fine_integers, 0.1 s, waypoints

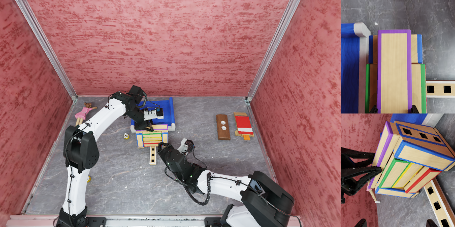R 287 -33 142, 82 42 -40, -22 -40 -89, 57. L 412 33 135, 3 -51 -86, -100 -6 0, 31. Camera -126 -62 893, 64 0 -77, 0 -100 0
28729,-3281,14155,-19077,8466,-8605,5688,41173,3297,13462,19782,-18686,5454,3106

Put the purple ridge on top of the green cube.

28742,-3312,14199,-19161,8433,-8564,5736,41807,2456,14962,19203,-18708,7020,0
